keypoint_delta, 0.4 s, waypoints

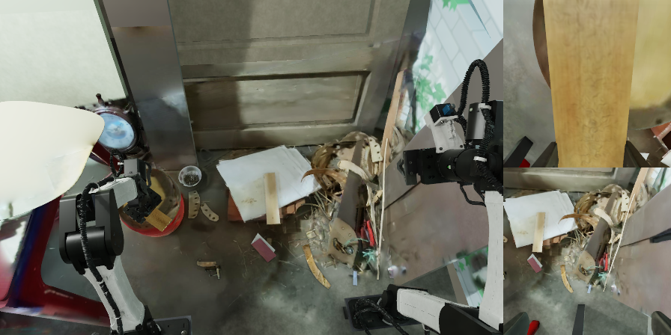R 355 614 299, -5 88 46, 99 0 11, 94. L -363 1001 322, -15 99 5, 56 5 82, 49. Camera 1307, -2 90 43, 100 2 0

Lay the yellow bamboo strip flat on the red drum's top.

R500500500 L483536513485497473531503541
